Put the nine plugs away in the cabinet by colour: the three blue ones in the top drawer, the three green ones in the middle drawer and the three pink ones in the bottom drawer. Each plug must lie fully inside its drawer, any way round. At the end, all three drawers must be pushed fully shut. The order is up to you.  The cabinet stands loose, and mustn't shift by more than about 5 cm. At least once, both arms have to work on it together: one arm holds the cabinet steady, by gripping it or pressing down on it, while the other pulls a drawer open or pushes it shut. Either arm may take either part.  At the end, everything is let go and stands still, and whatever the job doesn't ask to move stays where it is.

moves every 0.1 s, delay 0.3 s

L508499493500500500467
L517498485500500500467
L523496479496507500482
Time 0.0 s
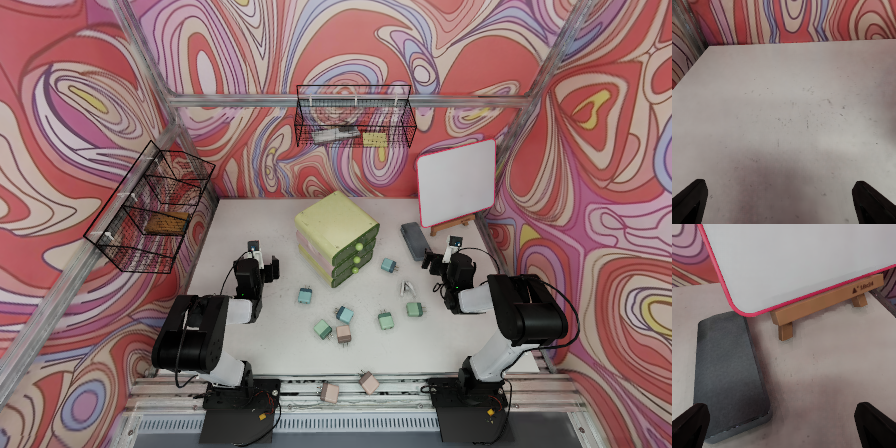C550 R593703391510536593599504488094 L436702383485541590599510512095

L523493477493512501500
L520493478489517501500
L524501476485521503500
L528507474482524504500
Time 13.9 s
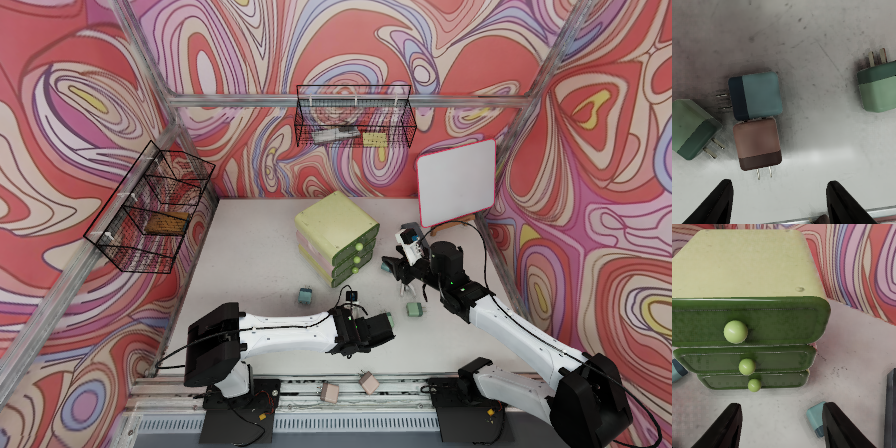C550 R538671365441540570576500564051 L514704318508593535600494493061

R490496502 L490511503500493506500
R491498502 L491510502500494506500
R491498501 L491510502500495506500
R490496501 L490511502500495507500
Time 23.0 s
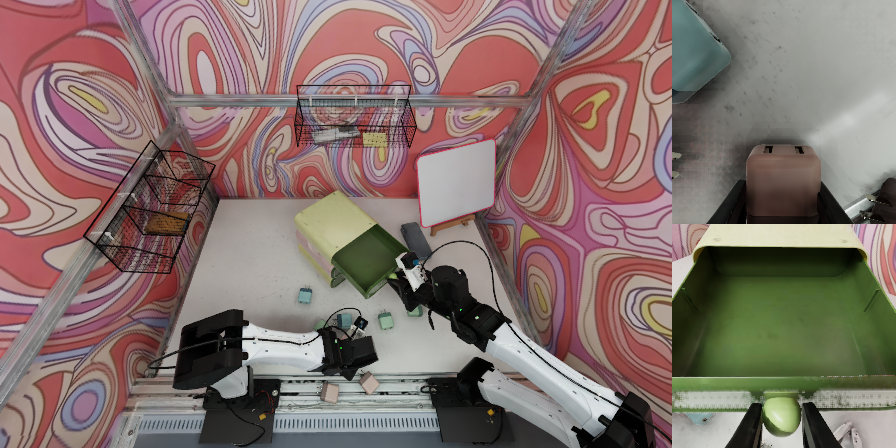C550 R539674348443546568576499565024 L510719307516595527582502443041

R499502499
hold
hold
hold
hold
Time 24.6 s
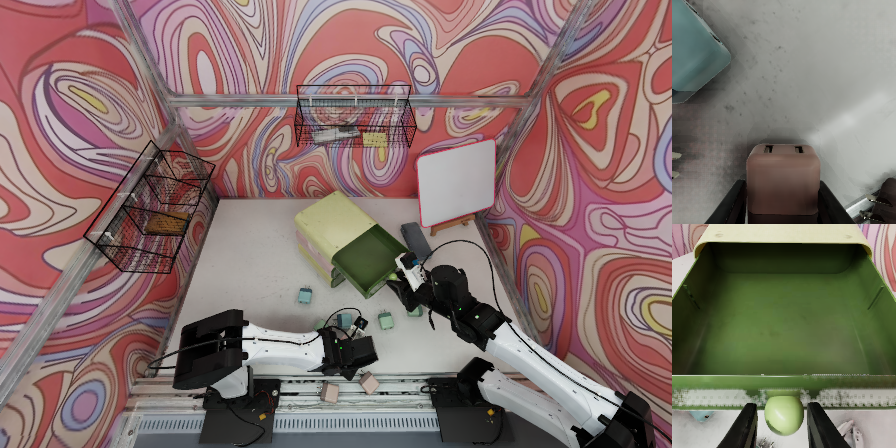C550 R539675347442547567575500566031 L510719307516595527582502443043

R502493505504503501500
R502493504504503502500
R501495503503502501500 L500490500
R501497502 L500481500
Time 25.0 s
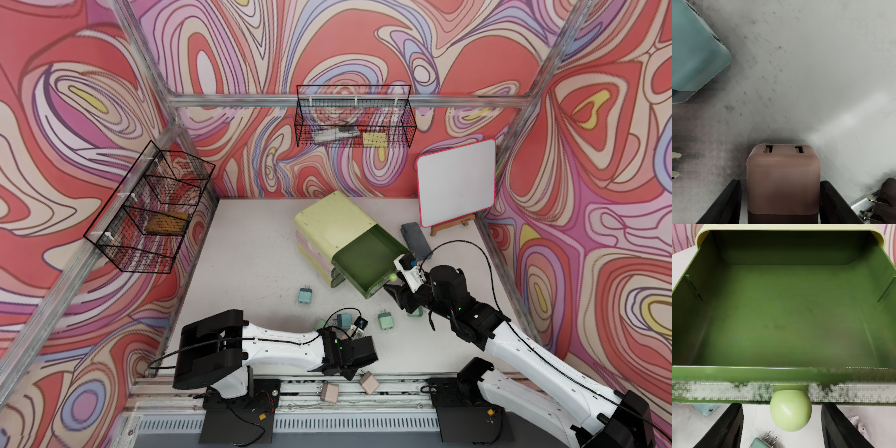C550 R539676347441549564574501567050 L510719307516595527582502443050

R508497496 L495472506
R515494490 L490467512
R528492491 L484474515503506499500
R538494494 L481483516506512498500
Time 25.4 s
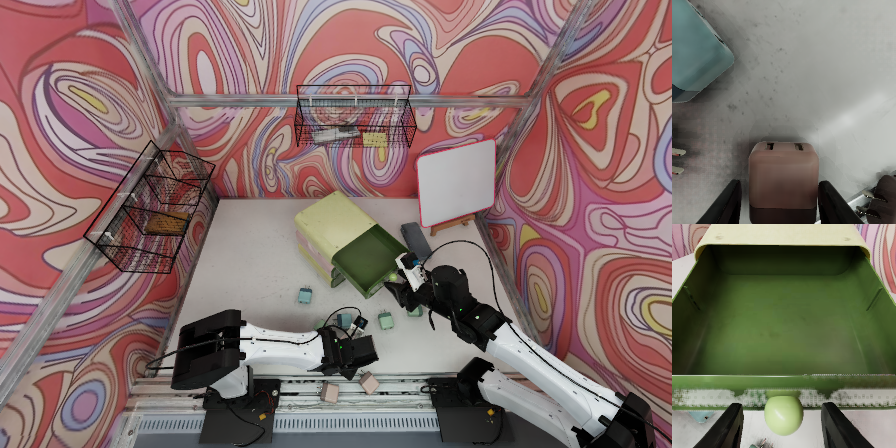C550 R539674347442546567575499566050 L510718307517595527583502444050

R528501495496497498500 L485493508505513500500
R522502500496494498500 L488499506506514499500
R519500506497491499500 L495500507507515497500
R525496513498493500500 L495499509507515495500
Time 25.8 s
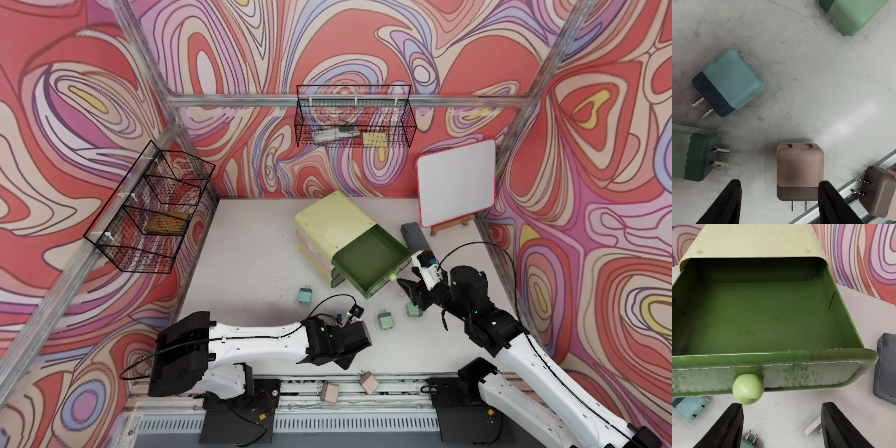C550 R548670348445543572579499561050 L509708312522593530582499443050

R522497518499489499500 L499496511507516493500
R517498519499485499500 L502494511507517492500
R516498521499483500500 L503495511508517491500
R514501523500482500500 L504496511508519491500
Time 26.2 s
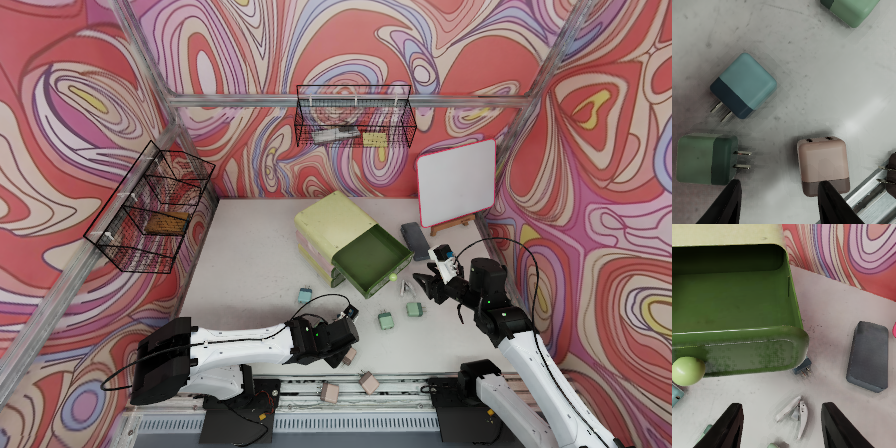C550 R561671353448546572581500558050 L504708314528590533574501433050

R510505524500480499500 L506495511508520490500
R506505522501481499500 L507495511507519490500
R501512522500482499500 L509494511507521489500
R496518521499483499500 L511495511507522489500
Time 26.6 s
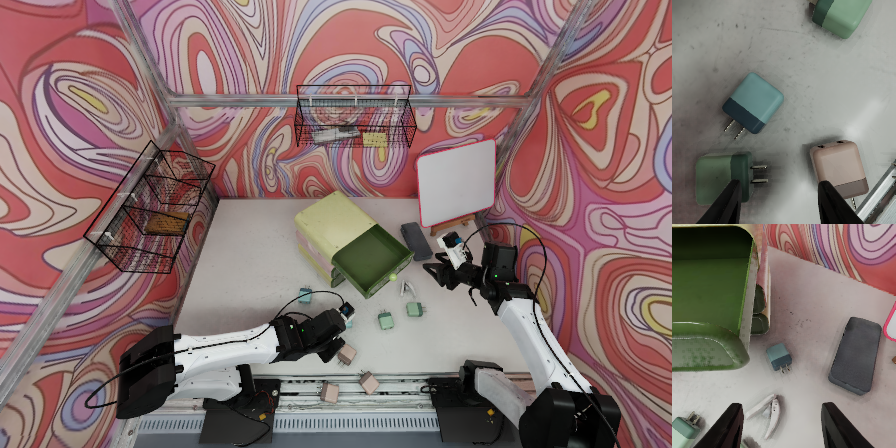C550 R569675363443550565576502565050 L502707318539586534565501424050

R494518517498485499500 L511495509506521490500
R490521516498486498500 L513495507506521490500
R486523516498487497500 L513497506505522489500
R482527516496486497500 L512500507504522490500
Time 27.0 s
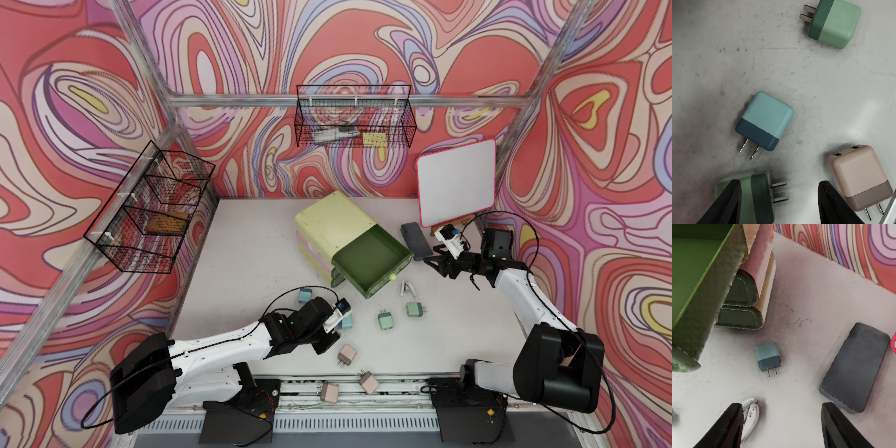C550 R572680371437553557567501574050 L502707323548582532555501417050

R481532515495487495500 L511502506504522490500
R482533513495488493500 L513500505504523490500
R483532510496489493500 L513499504504522490500
R488524507497491494500 L512498501504519491500
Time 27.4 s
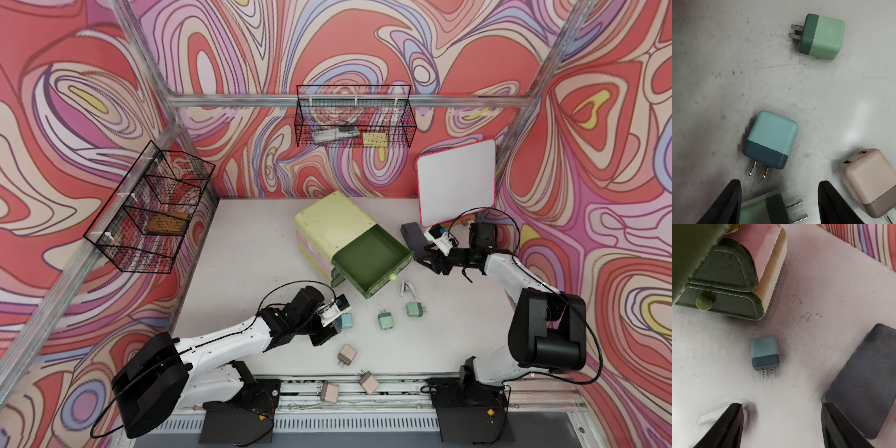C550 R569689377433558547559501581050 L503707326558577527543500410050

R491521503497493495500 L513496502504516491500
R492518499497494495500 L514494504504514491500
R491518497496494496500 L512495506503512492500
R491517496496494496500 L512493507503511492500
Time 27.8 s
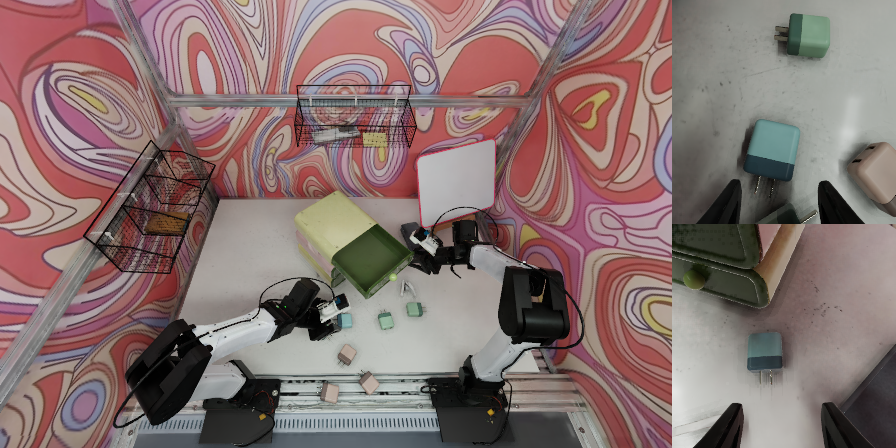C550 R564700381433564537550501587050 L504710329565574518528498404050

R493515497496495497500 L511491507504510492500
R494512497496496498500 L511492505504509493500
R494510498496496498500 L509493505503508494500
R494510497496496499500 L509494504502507494500
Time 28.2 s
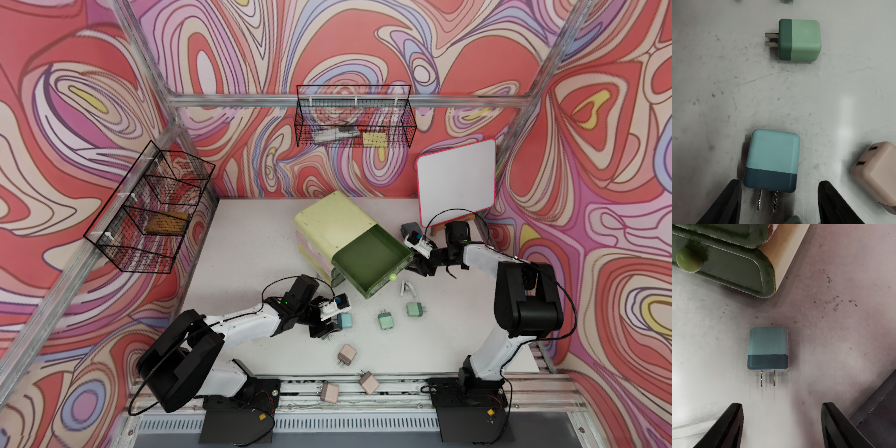C550 R561706380435569533545499589050 L505711330569571512519497402050

R494510497496496499500 L508494505502506494500
R495510496496497499500 L507494504502506495500
R496508496496497500500 L507494504502505495500
R497505496496498500500 L506493503502505495500
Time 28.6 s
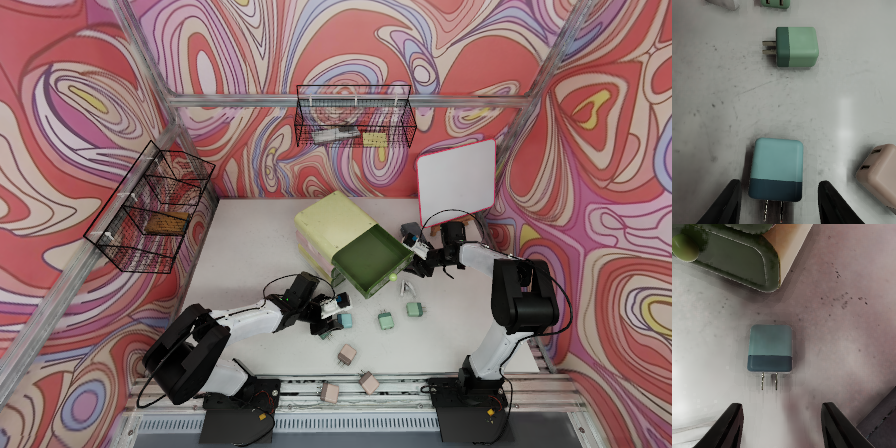C550 R560708380437571531543499590050 L506711331571570509515498401050

R498504496496498501500 L506494502502504496500
R497503496496498501500 L505494501501504496500
R497503496496498501500 L505495502501503496500
R497503496496498501500 L504495502501503497500
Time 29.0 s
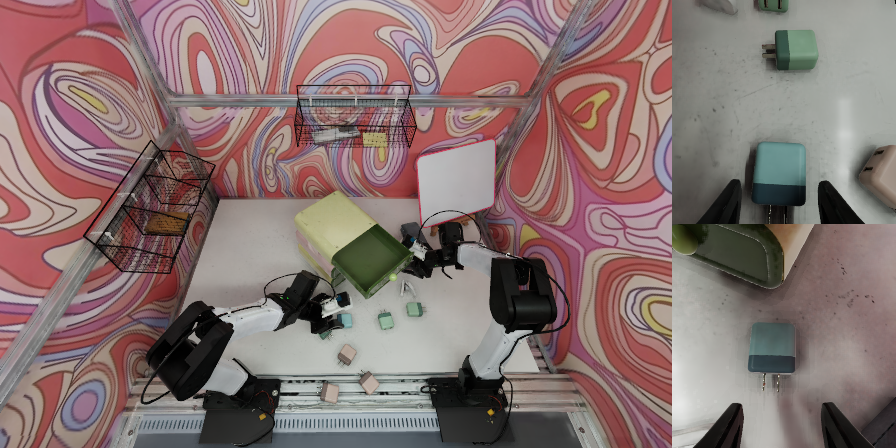C550 R559710380437572530542498591050 L507711331572569508513499401050

R497503496496498501500 L503497501501502498500
R498502495497499501500 L502498500
R498501495
R498500497
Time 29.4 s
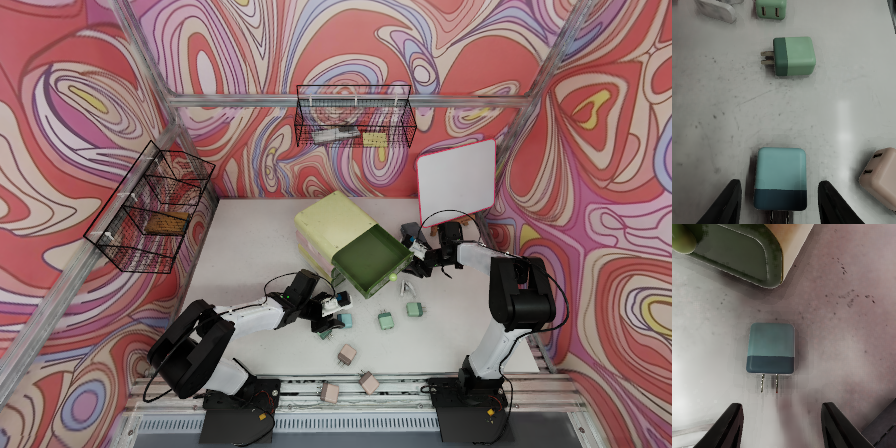C550 R559710381437572529541499591050 L508710332574567507510499401050

R498499498
R499499498
hold
hold
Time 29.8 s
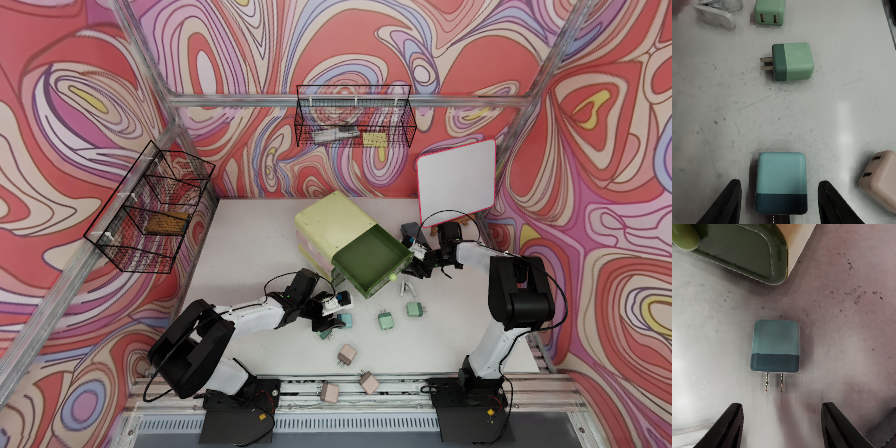C550 R559711380437573527541501591050 L508709332575566507509500400050

hold
hold
L504503499500500498513
L508505498500500496513
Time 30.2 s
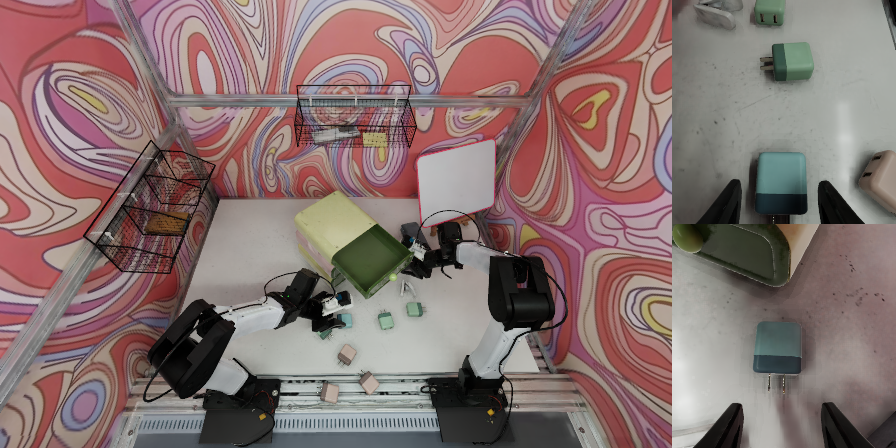C550 R559711380437573527540501592050 L508709332575566507509500400050

L507511498499500498508
L505514497499501500500
L504514496
L503512496499501502500
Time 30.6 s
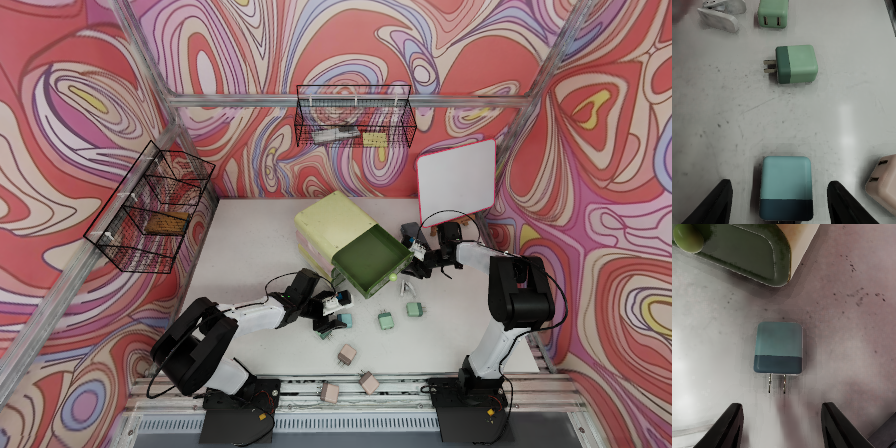C550 R559711379437572527540501592050 L509710333576565508510501400062

L501511496
L500512497
L500512498500500503500
L500513497500500503500
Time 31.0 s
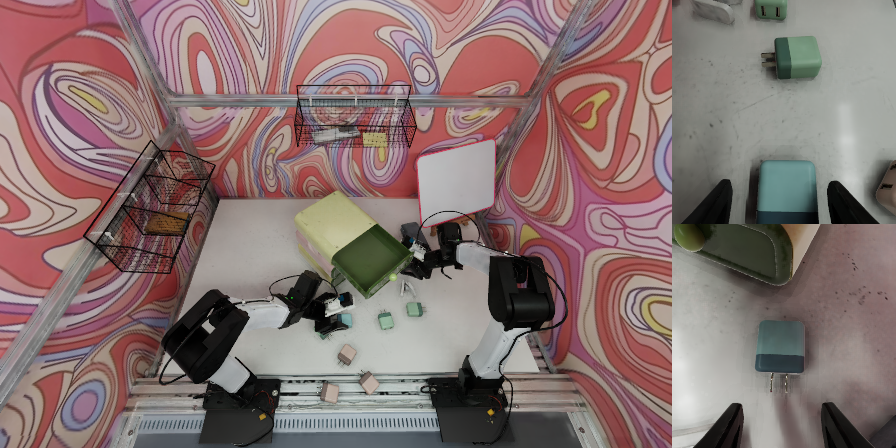C550 R559711379437573526540502592050 L510714333576565506509499400062

L500510497500500503500
L499507498
L499505498
L499504498
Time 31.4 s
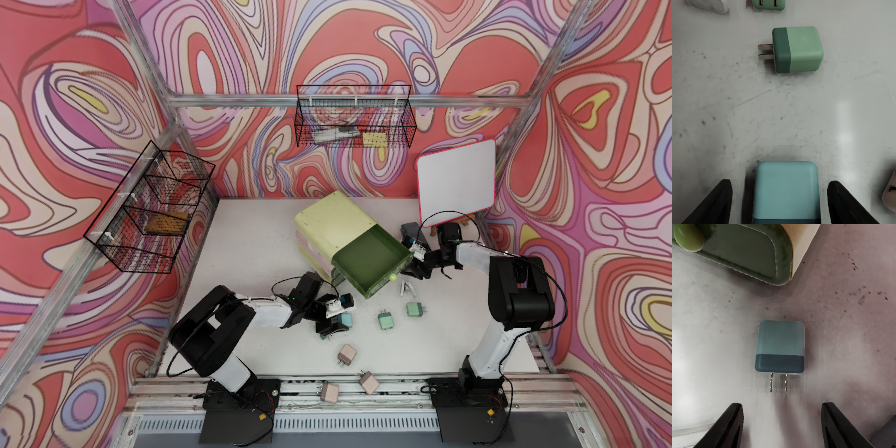C550 R559711379437573526540502592050 L511717333575566505509498400062

L499504498
L499504498
L498504498
L498504498
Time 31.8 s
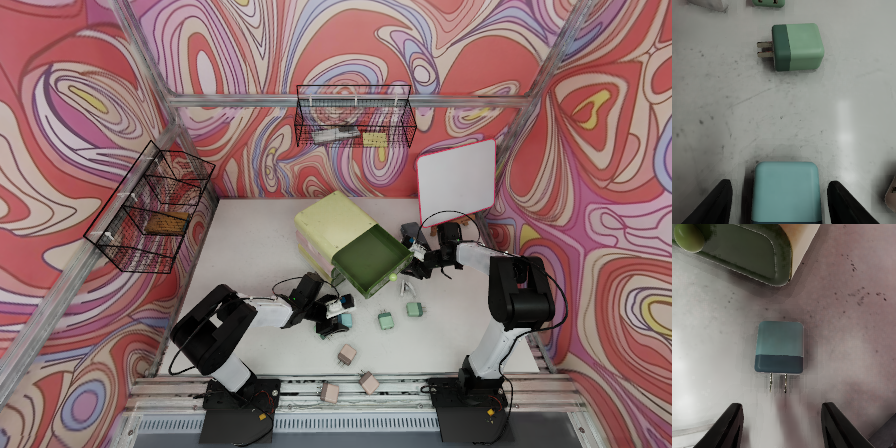C550 R559711379437572527540501592050 L511717333575566505508498400062

L498503498
L499502498
hold
hold
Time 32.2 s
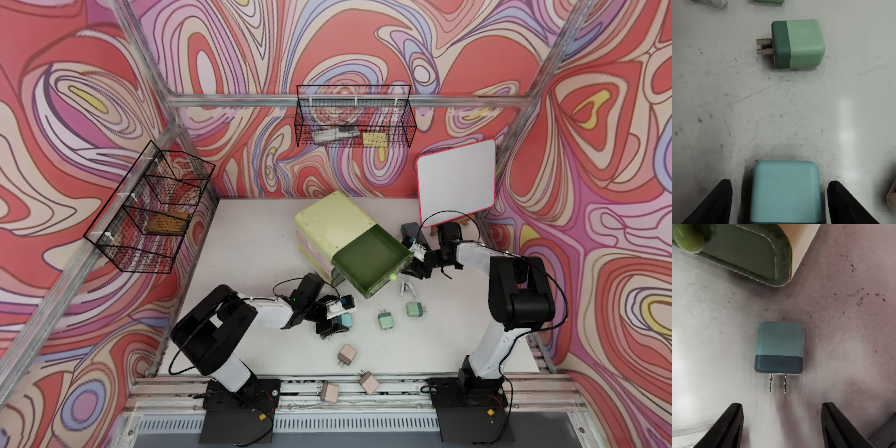C550 R559711379437572527540501592050 L511718333574567506509499400062

hold
R500501500500500500508 L500500500500500500466
R500501500500500500508 L500500500500500500466
R500501500500500500505 L500500500500500500481
L500500500500500500488
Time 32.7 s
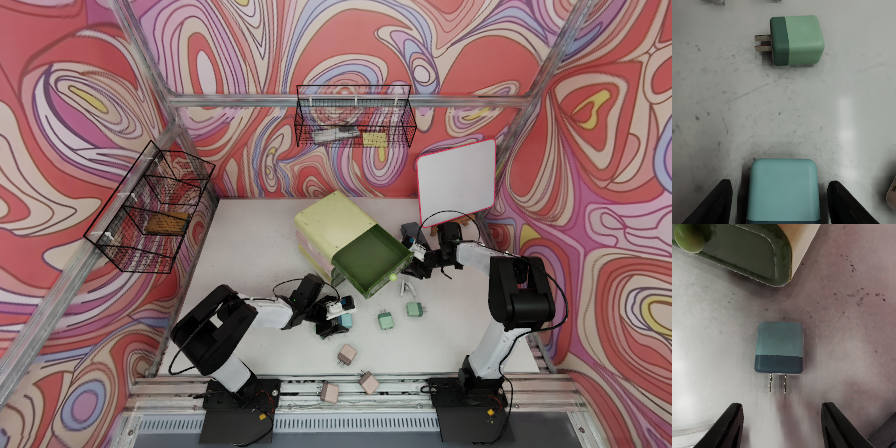C550 R559711379437572527540501592050 L511718332573568506509499400062

L500500500500500500488
L500500500500500500488
L497490496500496499490
L494479492500491499490
